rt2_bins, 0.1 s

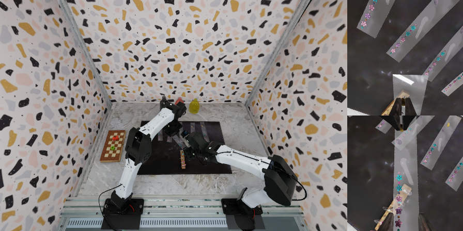R 272 -28 108, 47 35 -81, 59 -81 0, 31. L 372 54 110, 4 -1 -100, 62 -79 3, 5. Camera -122 60 878, 65 -1 -76, 0 -100 1

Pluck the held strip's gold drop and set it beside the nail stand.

0 121 107 126 128 128 153 199 119 126 127 128 130 120 252
